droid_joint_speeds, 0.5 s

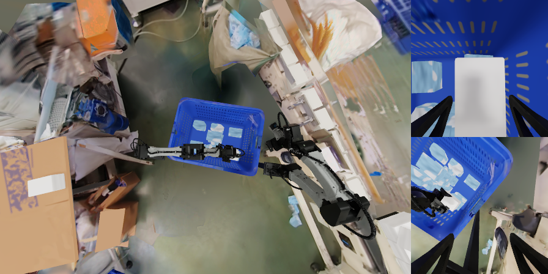R joints 22 61 32 -46 -4 -14, 181 -346 918, 22 16 -96, 59 -81 0, 93. L joints -82 181 122 -4 6 10, 59 -139 590, -5 -46 -88, -100 7 2, 93. Camera 55 0 1753, 11 8 -99, 13 -99 -7

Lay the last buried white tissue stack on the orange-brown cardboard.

[0.00, 0.00, 0.00, 0.00, 0.00, 0.00, 0.00, 0.00, 0.18, 0.21, 0.02, -0.01, -0.01, 0.04]
